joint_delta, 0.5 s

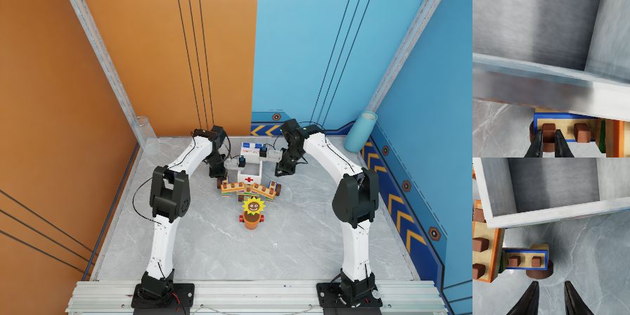R joints 20 123 115 -72 -16 -55, 414 -107 136, 8 31 -95, 97 -24 0, 26. L joints -19 129 117 -72 14 69, 423 116 90, 1 -25 -97, -100 -3 0, 13. Camera -135 58 871, 65 1 -76, 0 -100 -1

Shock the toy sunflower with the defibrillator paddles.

R500500500500500500501 L495510508509525501487
